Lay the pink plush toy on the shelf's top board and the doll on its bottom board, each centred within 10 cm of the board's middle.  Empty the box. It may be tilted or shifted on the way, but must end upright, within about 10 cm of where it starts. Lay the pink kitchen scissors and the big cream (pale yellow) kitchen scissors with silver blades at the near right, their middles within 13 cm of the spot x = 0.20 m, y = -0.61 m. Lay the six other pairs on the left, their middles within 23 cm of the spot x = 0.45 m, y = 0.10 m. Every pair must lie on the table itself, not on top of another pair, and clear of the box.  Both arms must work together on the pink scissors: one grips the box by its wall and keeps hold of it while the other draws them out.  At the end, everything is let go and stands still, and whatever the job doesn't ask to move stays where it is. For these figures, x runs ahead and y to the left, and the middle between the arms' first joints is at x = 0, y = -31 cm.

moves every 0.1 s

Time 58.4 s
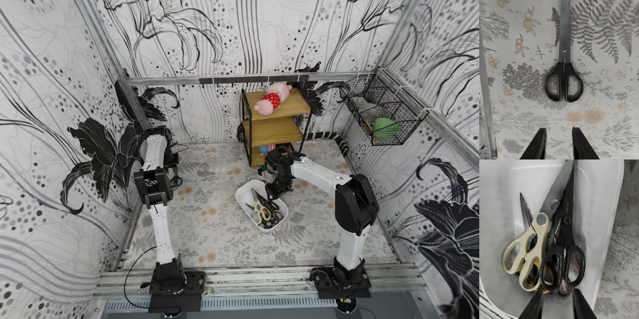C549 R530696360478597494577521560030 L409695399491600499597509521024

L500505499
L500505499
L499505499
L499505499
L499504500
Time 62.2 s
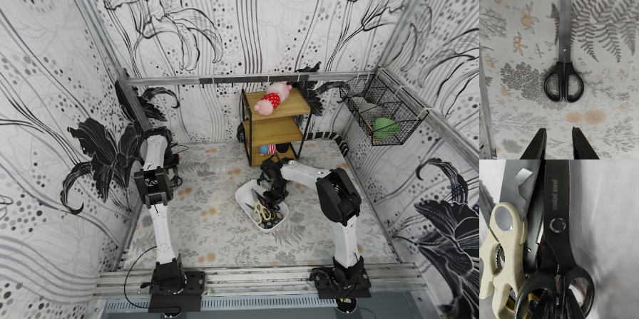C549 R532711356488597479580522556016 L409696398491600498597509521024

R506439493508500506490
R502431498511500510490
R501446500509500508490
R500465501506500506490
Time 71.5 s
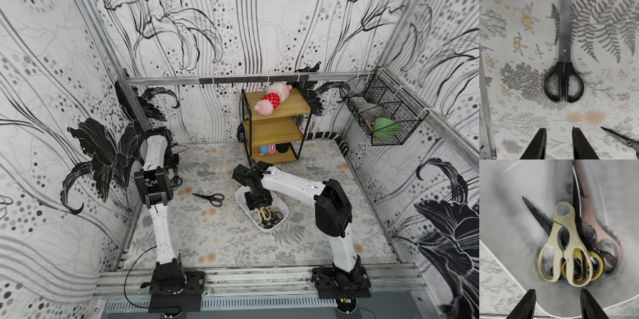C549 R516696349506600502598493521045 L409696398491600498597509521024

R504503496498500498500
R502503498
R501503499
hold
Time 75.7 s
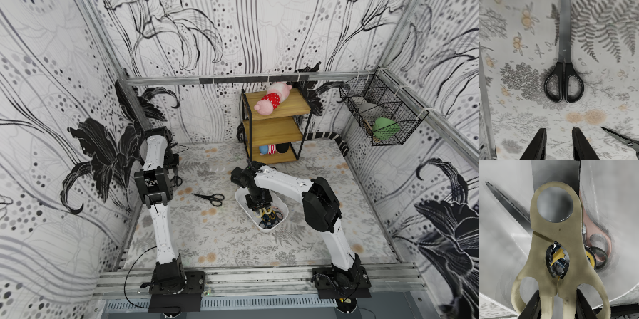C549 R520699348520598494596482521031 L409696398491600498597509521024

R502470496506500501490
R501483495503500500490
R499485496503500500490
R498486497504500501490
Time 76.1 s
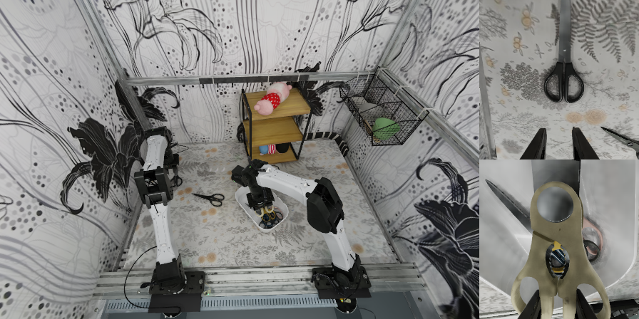C549 R521696347521598495596480521031 L409696398491600498597509521024

R497486498504500502490
R497488500503500502490
R498490501502500502490
R499494502
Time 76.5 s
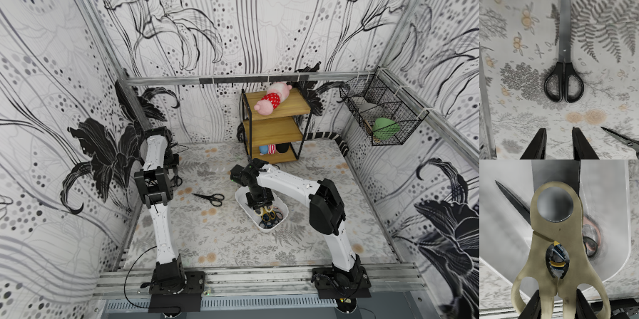C549 R520693347520598498596481520031 L409696398491600498597509521024

hold
hold
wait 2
R513501495500503503490
R527501490500506505490
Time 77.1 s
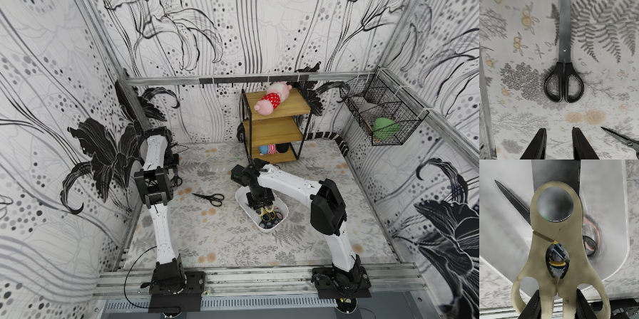C549 R522693346520598498596481520031 L409696398491600498597509521024

R539501484500508507490
R526500492501507508490
R522504494501508509490
R521509492500508510490
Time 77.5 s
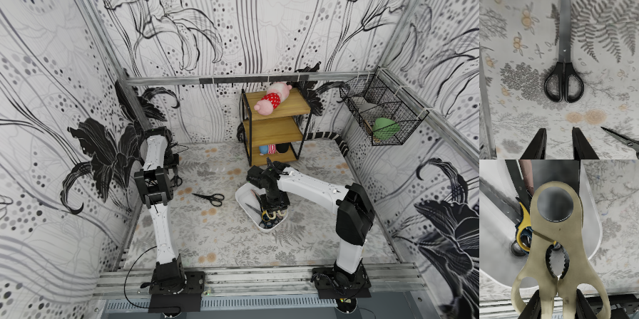C549 R533690342516599499598485514031 L409696398491600498597509521024

R532511486498509510490
R522507490499508509490
R520505492500507510490
R521508490499507510490
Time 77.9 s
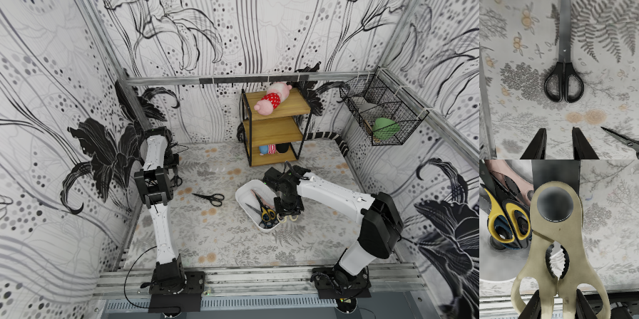C549 R545690337508600499600492505031 L409696398491600498597509521024

R531512486498509510490
R533517484498510511490
R528523484499509513490
R521526487499508513490
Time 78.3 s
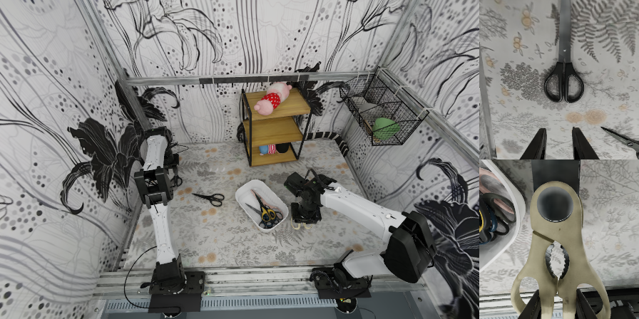C549 R558694330501600498600499491031 L409696398491600498597509521024

R513533489499508513490
R507538492501508514490
R506542492501508515490
R502545496501506513490
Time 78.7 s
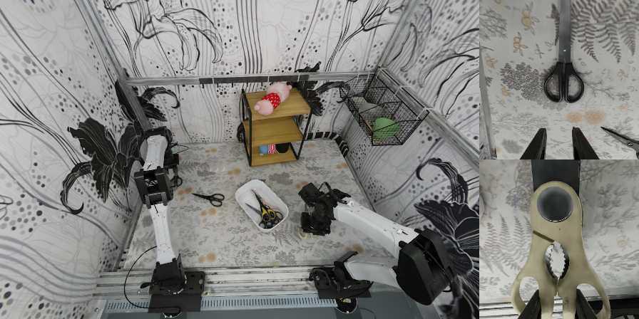C549 R565703324493600498598506481031 L409696398491600498597509521024

R496545502502504512490
R491533506503500510490
R489524508503499508490 L515499496501500499500
R489517509503498507490 L529497491
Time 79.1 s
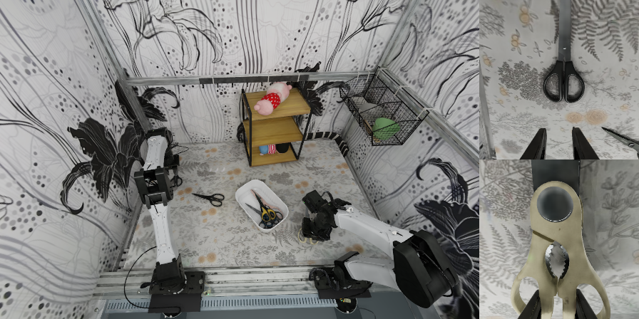C549 R566713323487599500596512477031 L410698396491599495597509521024

R491519506501498505490 L541492489502499498500
R493517502499498504490 L535483500506499499500
R494513501499499504490 L535480502508498498500
R494509501499499504490 L535484498507497497500
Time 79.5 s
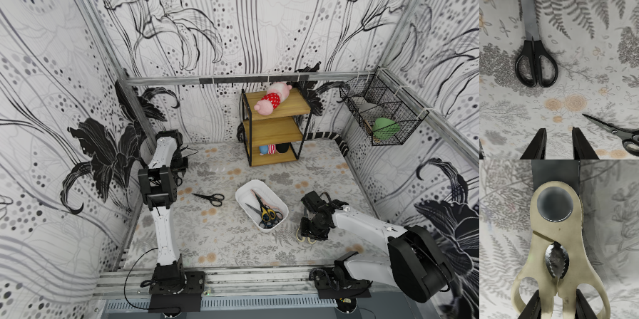C549 R565716325487599502596514477031 L422697393492600495598509519024

R495509499499499504490 L541488491504497496500
R496509498498499503490 L533488495505498497500
R496509498498499503490 L537487497505498496500
R497507498498499503490 L538488495505497496500
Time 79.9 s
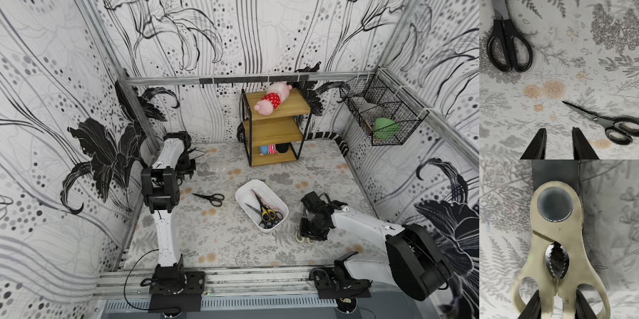C549 R564717325485599501596515477031 L432696389494600495598507519024

R498504500 L543488492505497495500
R498501500 L535489494504498496500
R499500500500499500514 L537488495505498495500
R500500499500499500512 L537490494505497495500
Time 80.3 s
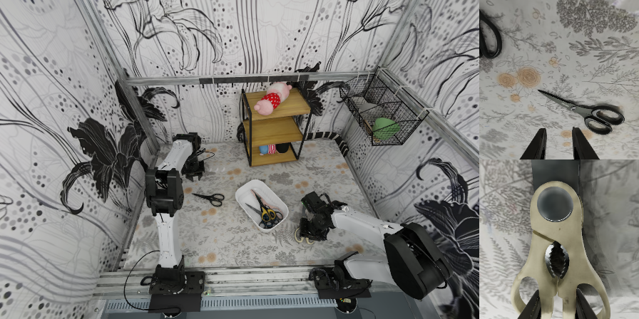C549 R564718325483598501596517478037 L443695385497600496598504519024

R500500499500499499511 L543492489504497494500
R501500498 L536490493504497495500
R502493498 L537490495504497494500
R503486498 L538491494504496494500
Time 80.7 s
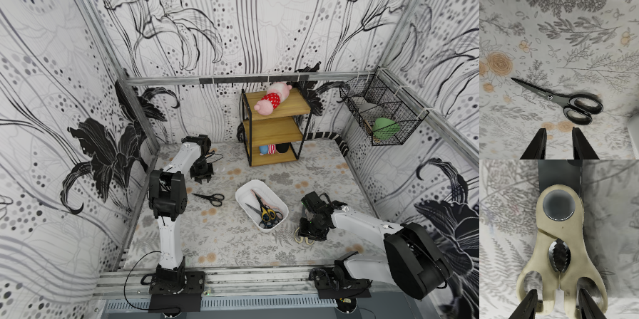C549 R564718325483598501596517478042 L454695382500600496598501520024

R503479499 L543493490503497494500
R501480501 L536492492503498495500
R502479502 L538492492504498494500
R504479501 L538492492503497493500
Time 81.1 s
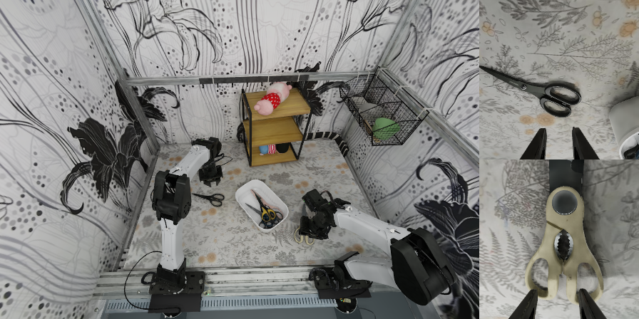C549 R564713325483598501596517479042 L465695378503600497598498519024

R504475503 L543492489503496493500
R503479503501499499500 L535492493503497494500
R506482512502496498500 L538492491503497494500
R510484521503493496500 L539492491503497493500
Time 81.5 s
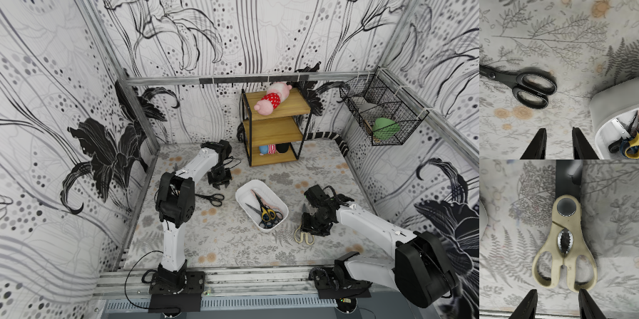C549 R565708327483599502597517480042 L476696374507600497598494520024

R512483531505491495500 L544492489503497493500
R510487525505492495500 L535492491503497494500
R512488526506490494500 L537491491503497493500
R513488531506489493500 L538492491502496493500
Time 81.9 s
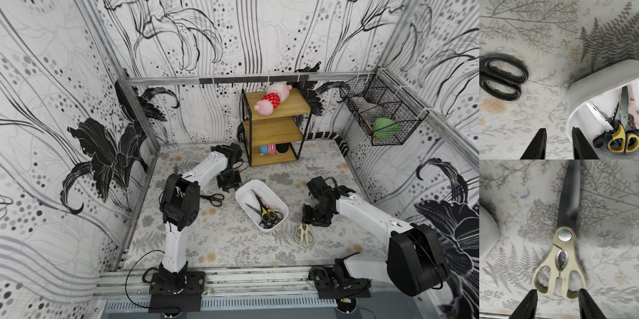C549 R567705335486599504598515489042 L487696370510599498597490520024

R515486540508488493500 L543492490502497493500
R512488531507490494500 L536492491502498494500
R512488531507489494500 L538492492502498493500
R512487534507489493500 L539492493502497493500
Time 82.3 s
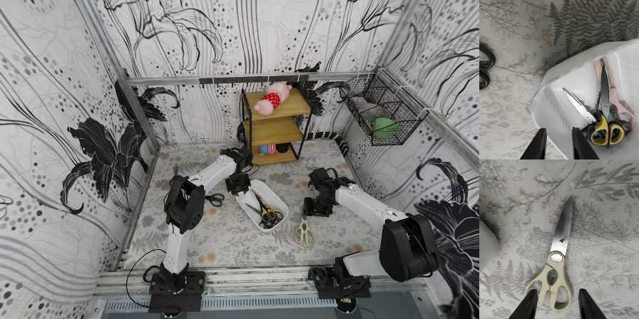C549 R571702345489599508599511499042 L498696366514599498597487520024

R514485543508488493500 L545493492502497492500
R512487533507491494500 L538493495502497493500
R512487533508490494494 L540495494502497493500
R513487535508489493494 L541497494501497493500
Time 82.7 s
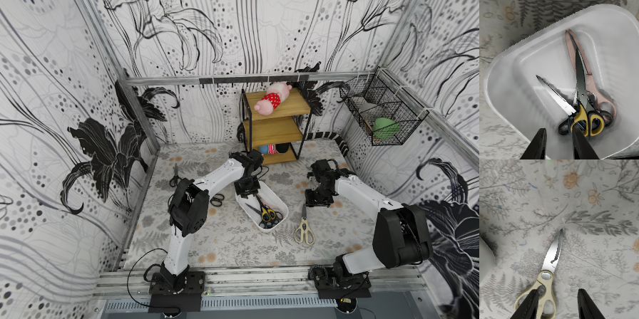C549 R574699354493599513599506509039 L508695362519598500596482521024

R513486541509489493500 L544498493501497494500
R511487535508491494500 L538500494500498495500
R510488530507491495500 L531501490500498495500
R510489527506492495500 L523501489499497496500
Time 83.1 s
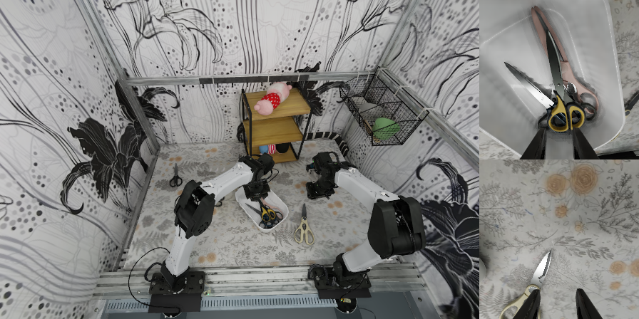C549 R577697363496598518598501519037 L518694358522598500595478521024

R509490526506493495500 L520501488499498496500
R508490524506495496500 L517501487499498497500
R507491521505496496500 L515501488499499497500
R507491519505497497500 L513499490500499497500
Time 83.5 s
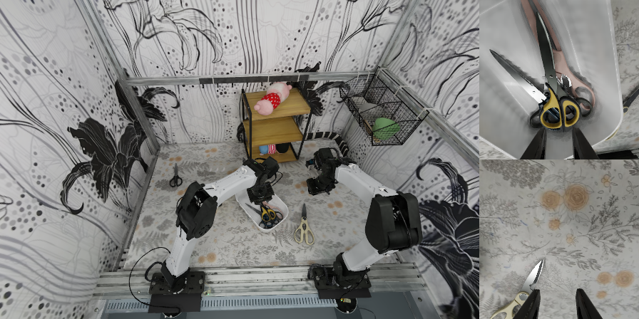C549 R579696368497598520597498525037 L522696354523597500595478522024

R506492518505497497500 L512498492500499497500
R505492516504498497500 L511497492500499497500
R505492517504498497500 L511495491500499496500
R505492517504498498500 L511495491500499496500
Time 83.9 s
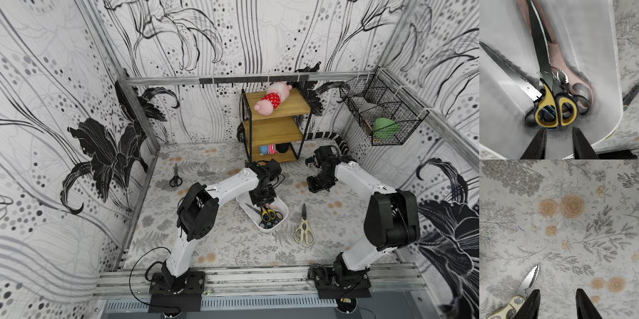C549 R580695371498598522596496528037 L524697352523597500595478523024

R505493514504499498500 L509494493500499497500
R505493511504500498500 L508491496501499496500
R503494510503500499500 L506491498501500496500
R503494509503501499500 L505491499501500497500
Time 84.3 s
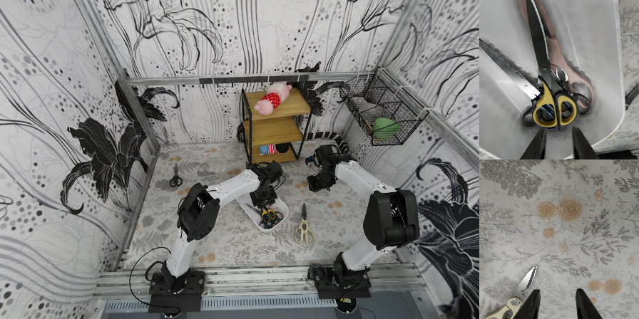C549 R580695372498597522595495529037 L525697351523597499595478523024

R503494509503501499500 L505490498501500497500
R503494509503501499500 L505490498501500497500
R503495508 L505491499501500497500
R502497505 L504492499
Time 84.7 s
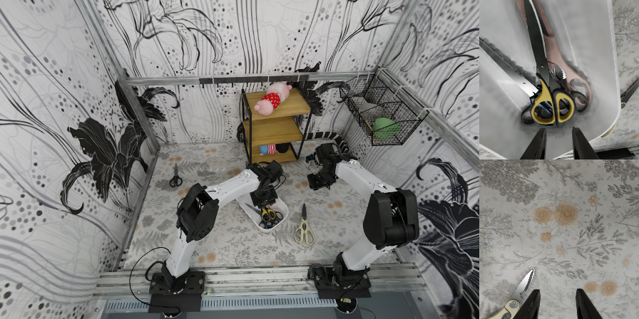C549 R581693374499597524596494529037 L525696351525597500594476523024

R501499502 L503495500
L502498500
hold
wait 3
L507511494498499502500
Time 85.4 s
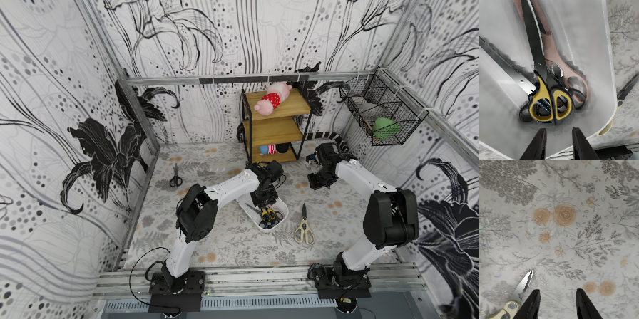C549 R581693374500597525596493528037 L526695351525597500594475523024

L513522486495498504500
L514527484494498505500
L508539488492498507500
L499546493491498509500
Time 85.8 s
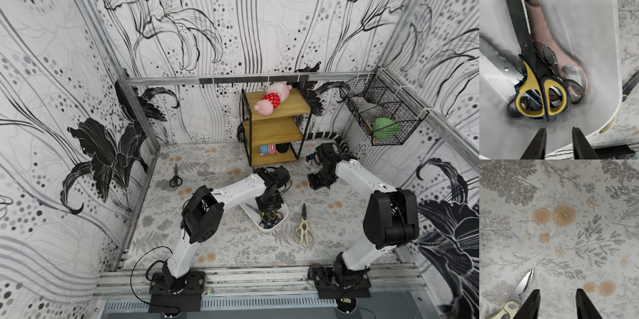C549 R581693374500597525596493528037 L530700345523597496595478524024

L495542497492498508500
L495534499494499507500
L496527500496499506500
L497524500497499505500
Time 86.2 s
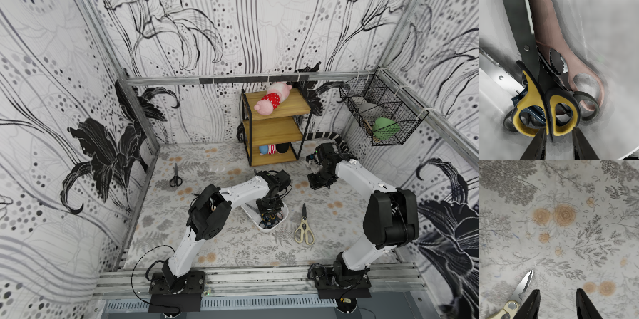C549 R581693374500597525596493528037 L530707345519598493595483525024

L496522500497499505500
L496519499497499504500
L496517499497499504500
L496515500497499504500
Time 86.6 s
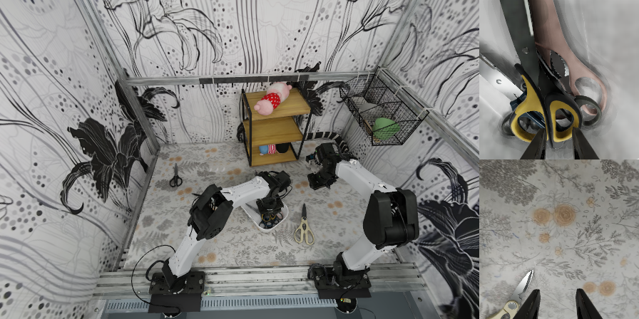C549 R581693374500597525596493528037 L530708345519598492595484526024

L496515499497500504500
L495516499497500504500
L493515497497500504476
L494512498498500503476
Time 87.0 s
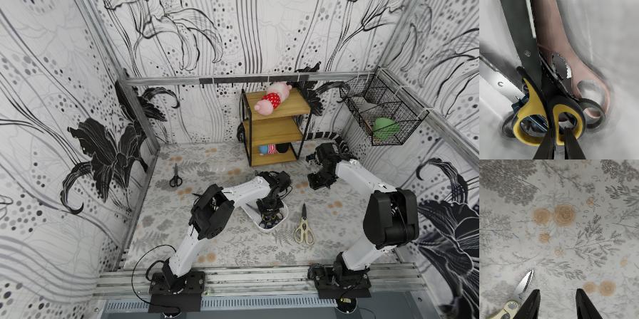C549 R581693374500597525596493528037 L530709345517598491595486526004

L495512499498500503492
L496511499
L497511499
L498510499
L497495499499500502500
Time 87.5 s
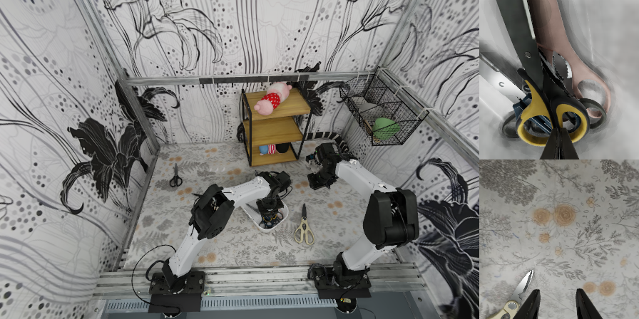C549 R581693374500597525596493528037 L530709345517598491595486526000

L497480499500500502500
L497459499505500504500
L497440499510500505500
L495448499509500505500
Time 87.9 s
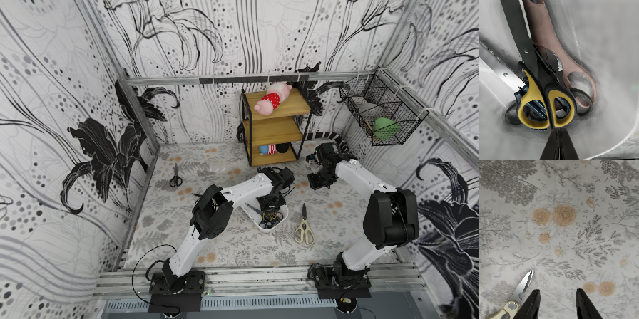C549 R581693374500597525596493528037 L532702346515599494596487525000

L492462496506499504500
L488475496503499503500
L489479498503499502500
L492478500504499500500
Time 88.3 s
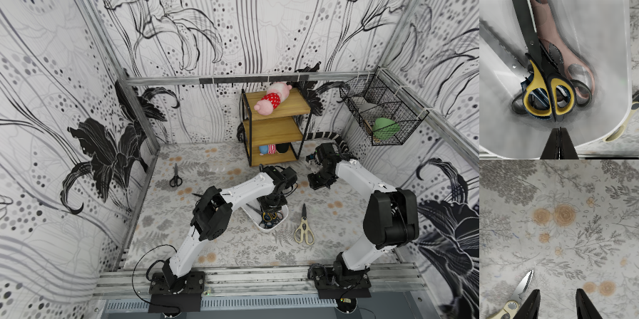C549 R581693374500597525596493528037 L531699345512599495596490525000

L494478501504499500500
L496480501504499499500
L497486501
L499493501
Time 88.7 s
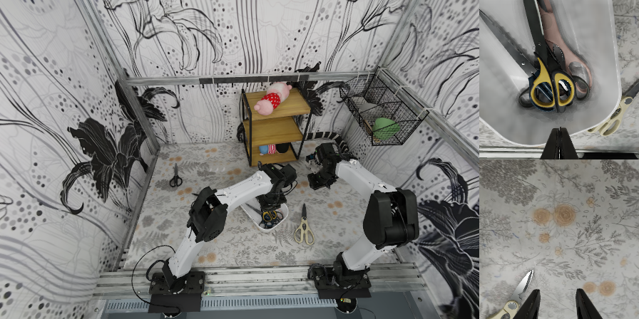C549 R581693374500597525596493528037 L529693345512599499596489525000

hold
L501502500
L501502500
L501502500
L501502500
L501502500
L501502500
L501502500
L501502500
L501502500
L501502500
L501502500
L501502500
L501502500
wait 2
L503513502498498496524
L505522504497496494524
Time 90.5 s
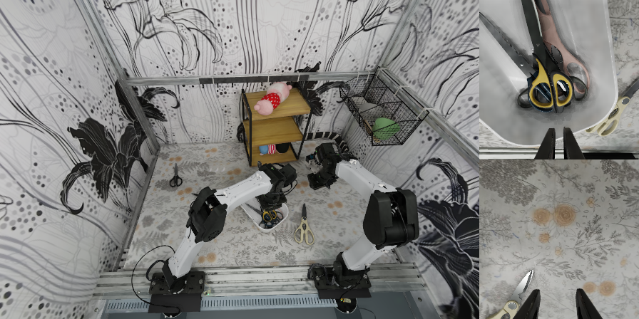C549 R581693374500597525596493528037 L530695345513599499596488526015

L505527504496495492516
L507521505497495491500
L506516507498495492500
L505511506498497494500
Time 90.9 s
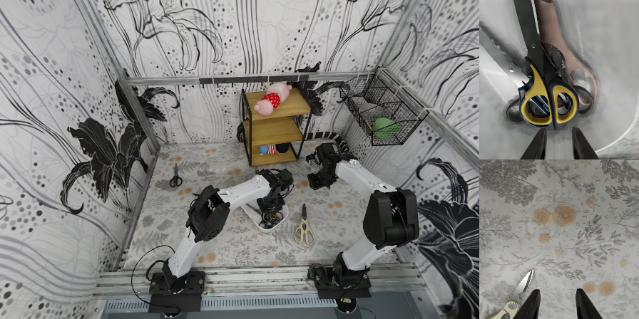C549 R581693374500597525596493528037 L530702345517598497594485530024

L503509504498498497500
L501510502497498498500
L498513501496498500500
L497517500496498501500
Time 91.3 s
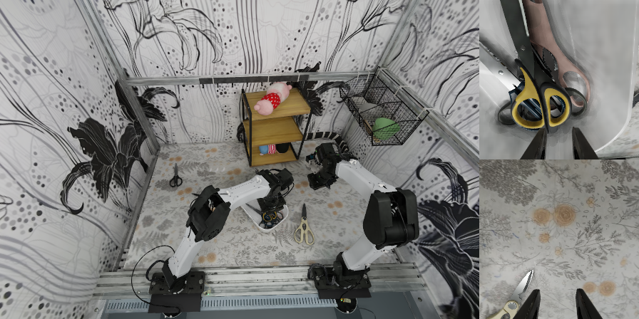C549 R581693374500597525596493528037 L532703346520598497593482530024

L495519499495498502500
L495516500496498501500
L495512500496499501500
L495509500497499501500
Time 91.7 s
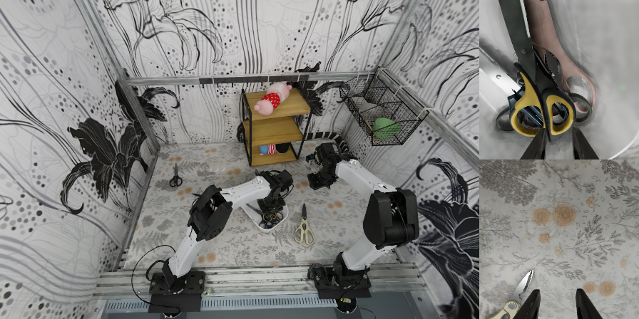C549 R581693374500597525596493528037 L532705346519598496593483531024

L496508500497499501500
L496508500497499500500
L496508500497499500500
L496507500
L497505499
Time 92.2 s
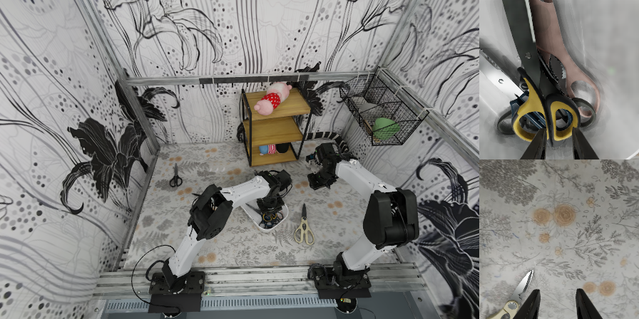C549 R581693374500597525596493528037 L531707347519598494593484533024

L499503499
hold
hold
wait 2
L496502499
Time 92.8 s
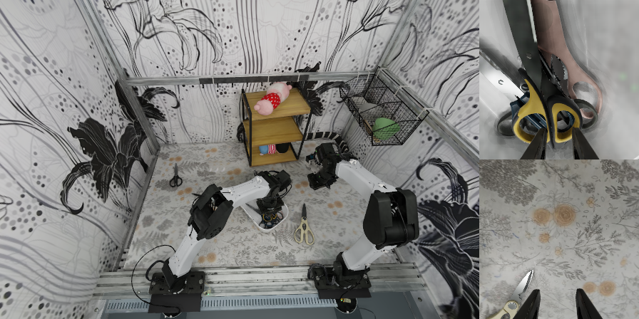C549 R581693374500597525596493528037 L531708346519598494593484533024

L493505498499500501500
L494506499499500502500
L498504501
L501505502500500501500
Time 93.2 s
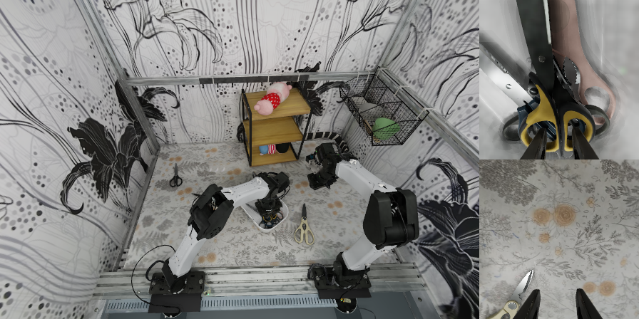C549 R581693374500597525596493528037 L529710346517598492593486533024

L502508501499500502500
L501506501
L502501501
L502500501
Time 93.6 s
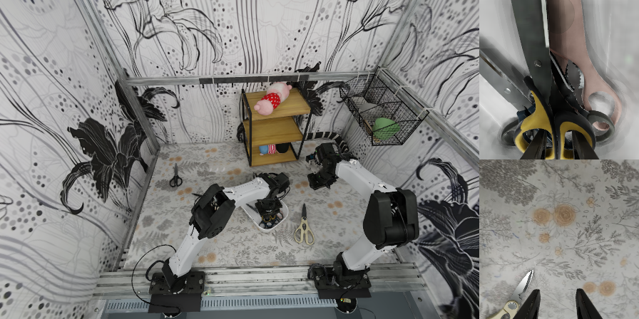C549 R581693374500597525596493528037 L529712345516598491593488534024

L502500501
L502501501
L502501501
L502500501500501500477
L502500501500501500477
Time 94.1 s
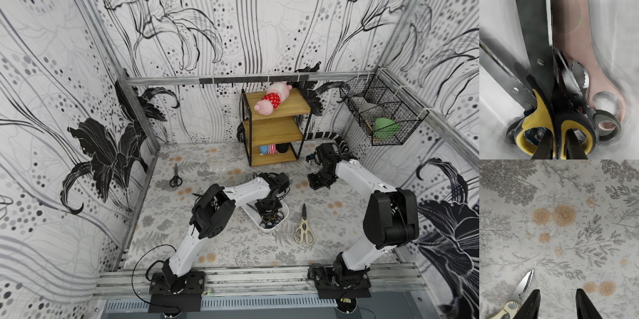C549 R581693374500597525596493528037 L529712345515598490594489534010

L503501502501501499491
L503500502501501499491
L503500502501501499491
L503485501502500500491
L502470501
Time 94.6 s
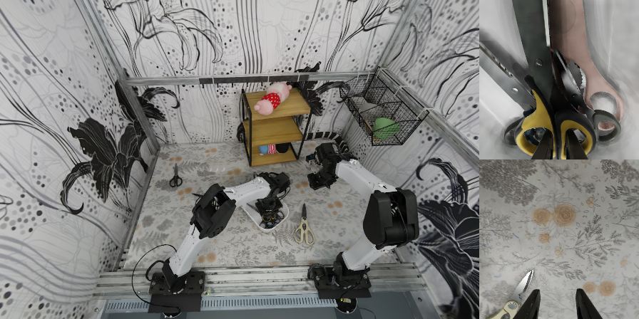C549 R581693374500597525596493528037 L530711346515598491593488534011

L502450502507500502491
L497434500511500505491
L492447496509500506491
L489461493506500506491
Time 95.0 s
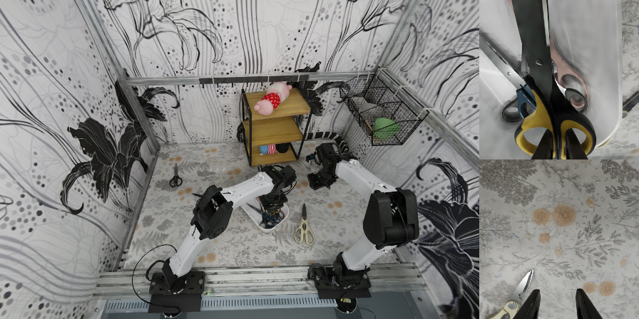C549 R581693374500597525596493528037 L533700348515599498594487531011

L487474492503499505491
L488478496503498503491
L491479497503498502491
L493479498503498501491
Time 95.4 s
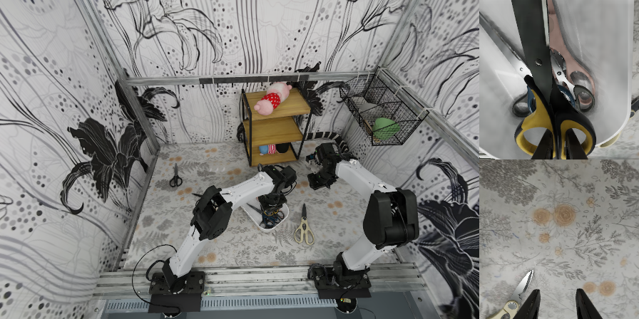C549 R581693374500597525596493528037 L531699347511599497594490531011

L495479498503499500491
L498482499503499499491
L500489499
L501498499
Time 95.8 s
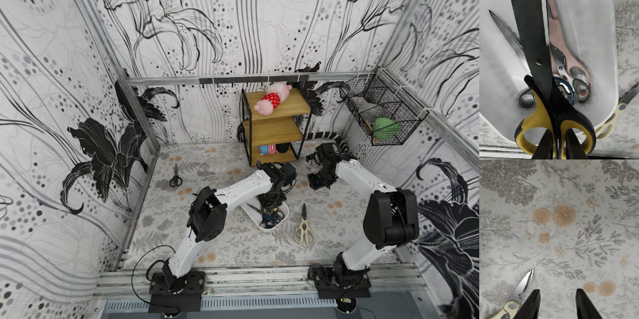C549 R581693374500597525596493528037 L529693347512599501594488533011

L501504500
L501505500
L501505501
L501505501
L501505501
L501504501
L501504501
L500504501
L500504500
L500505500
L500504500
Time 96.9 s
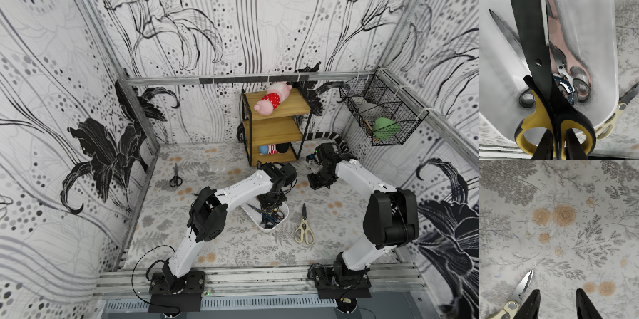C549 R581693374500597525596493528037 L529693346512599501594489533011

L500503500
hold
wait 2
L486501506500501500491
L472501512499502501491
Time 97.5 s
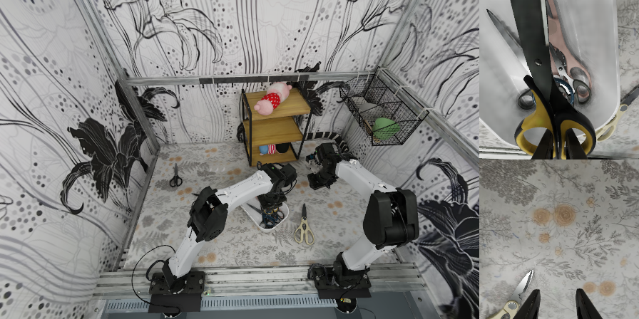C549 R581693374500597525596493528037 L528695347510599500594490532011

L460499516
L467490516
L468483516502502498491
L469481515502504497491
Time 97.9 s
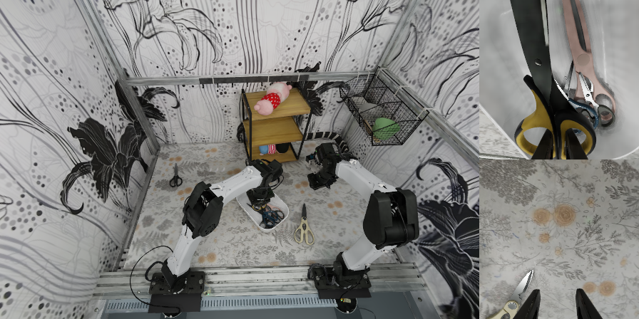C549 R581693374500597525596493528037 L518698353507600498594494534011

L463483515501505498491
L468486512501504499491
L466487513501504499491
L465487511501505499491
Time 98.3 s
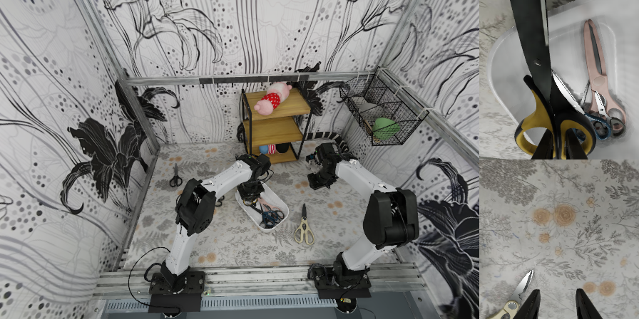C549 R581693374500597525596493528037 L507697359506600497595495532011

L460487513500505500491
L467486511501503499491
L466488511501503500491
L464489509500504500491
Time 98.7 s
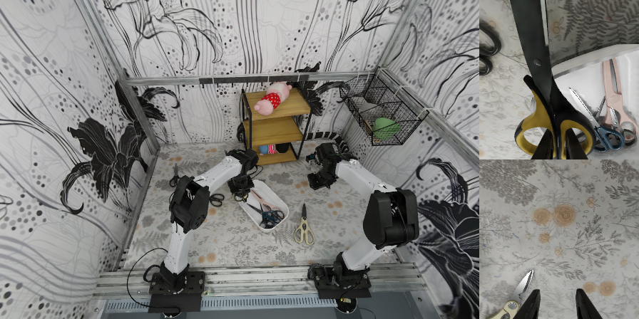C549 R581693374500597525596493528037 L497697365506600497595495531011

L459490512500505501491
L464489509500504501491
L464491509500504501491
L463493508500505502491
